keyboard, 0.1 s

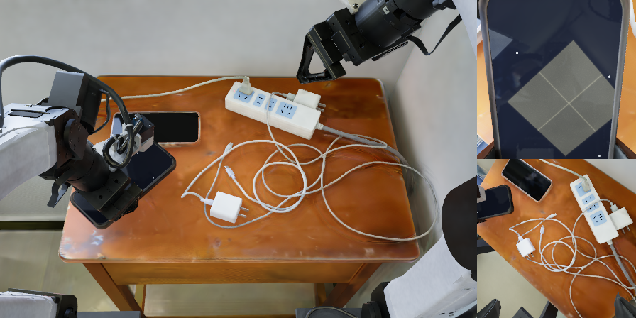R 131 423 421, -40 89 20, 75 20 63, 91. L -187 648 349, 14 97 22, 75 4 -66, 85. Camera 699, 2 84 54, 100 -3 0

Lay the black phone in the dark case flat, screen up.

L> f2 x11
